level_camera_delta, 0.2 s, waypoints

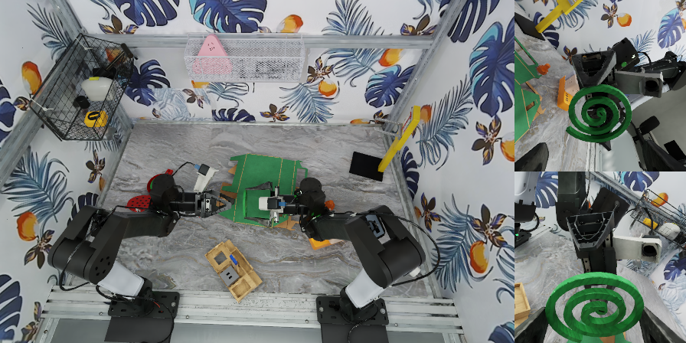R -32 711 368, -100 3 5, 3 -46 89, 81. L -90 711 369, 100 2 -4, 0 -82 -57, 85. Camera 903, -1 83 56, 100 1 0

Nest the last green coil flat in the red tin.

R500498500503499501499 L501490500506500498501
